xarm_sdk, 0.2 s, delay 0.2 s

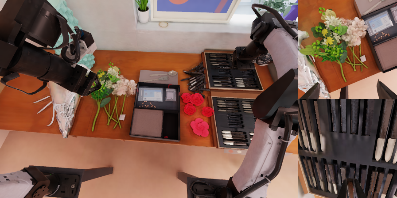R 531 -432 63, 24 -9 -97, -97 2 -24, 8. L 308 146 242, 34 -16 -93, -42 -91 0, 78. Camera 98 -66 572, 43 6 -90, 6 -100 -3
right.set_servo_cartesian([531.3, -431.6, 62.5, -165.9, -4.6, -92.1])
right.set_gripper_position(78)
left.set_servo_cartesian([307.5, 146.3, 242.3, -180.0, -21.8, -25.1])
left.set_gripper_position(720)

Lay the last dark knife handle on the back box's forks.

right.set_servo_cartesian([530.3, -426.4, 59.7, -166.5, -4.0, -91.6])
right.set_gripper_position(0)
left.set_servo_cartesian([307.4, 146.4, 242.1, -180.0, -21.8, -25.1])
left.set_gripper_position(725)
